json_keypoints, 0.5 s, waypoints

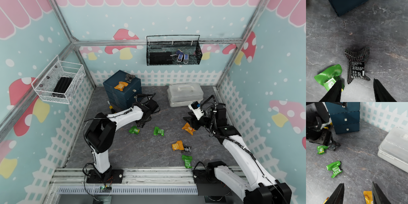R 278 -173 214, 61 62 -49, 71 -71 -1, 44. L 336 112 79, 39 20 -90, 47 -88 0, 51. Camera -136 30 859, 63 0 -78, 0 -100 0
{"right": {"points": [204.0, -247.9, 272.7, 255.1, -150.7, 214.7, 300.4, -195.9, 214.2]}, "left": {"points": [288.9, 88.0, 186.5, 352.2, 80.8, 78.8, 319.3, 143.3, 78.5]}}

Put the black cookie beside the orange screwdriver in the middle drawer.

{"right": {"points": [203.9, -247.7, 272.8, 254.8, -150.4, 214.7, 300.4, -196.0, 214.1]}, "left": {"points": [301.5, 88.8, 125.0, 363.1, 82.3, 16.3, 329.5, 145.1, 16.8]}}
